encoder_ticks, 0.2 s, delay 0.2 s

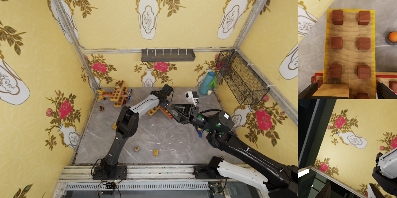R joints 44 50 45 29 -27 84, 164 -34 460, 26 90 35, 38 24 -89, 47. L joints -41 132 118 -43 -21 12, 478 -25 137, 62 -6 -78, -58 -71 -41, 78. Camera -141 58 882, 65 1 -76, 0 -100 -2
2554,2620,2556,2380,1736,3004,47,1581,3550,3395,1562,1807,2184,78

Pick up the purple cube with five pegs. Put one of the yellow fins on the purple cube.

2554,2620,2556,2380,1736,3004,47,1571,3525,3389,1518,1807,2178,79
